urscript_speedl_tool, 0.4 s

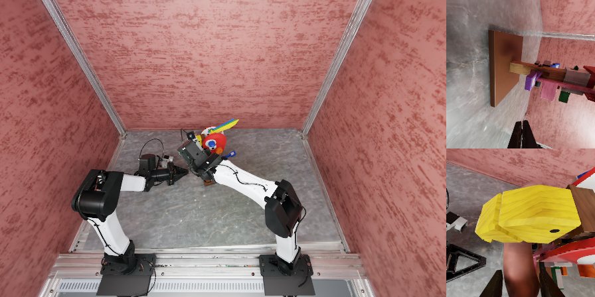R -102 655 502, -17 61 77, 93 -16 33, 33. L -180 795 507, 87 33 36, 28 -94 18, 0. Camera 889, 0 77 64, 100 0 0

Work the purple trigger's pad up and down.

speedl(in_tool([0.000, 0.000, 0.000, 0.00, 0.00, 0.00]), a=5) # right
rq_move(255) # right
speedl(in_tool([-0.001, -0.002, 0.002, -0.01, 0.00, 0.00]), a=5) # left
rq_move(255) # left
